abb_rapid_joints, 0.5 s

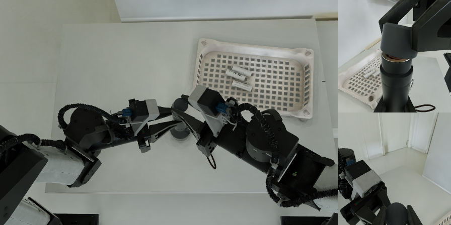R joints 55 69 30 29 -1 -1, 226 12 212, 56 81 -18, 82 -57 1, 26. L joints -33 96 16 76 41 4, 231 26 130, 27 -96 -6, -96 -27 -2, 21. Camera 1 4 853, 31 5 -95, 1 -100 -5
T_ROB_R: MoveAbsJ [54.7,69.1,30.2,28.7,-0.7,-0.6], vmax, fine, tool0;
T_ROB_R: g_MoveTo 26.5;
T_ROB_L: MoveAbsJ [-33.5,96.1,15.8,76.0,40.9,3.9], vmax, fine, tool0;
T_ROB_L: g_MoveTo 21.1;

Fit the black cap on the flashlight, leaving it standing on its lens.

T_ROB_R: MoveAbsJ [55.1,71.2,30.7,30.0,-0.4,-0.6], vmax, fine, tool0;
T_ROB_R: g_MoveTo 19.3;
T_ROB_L: MoveAbsJ [-33.5,96.1,15.8,76.0,40.7,3.6], vmax, fine, tool0;
T_ROB_L: g_MoveTo 0.0;
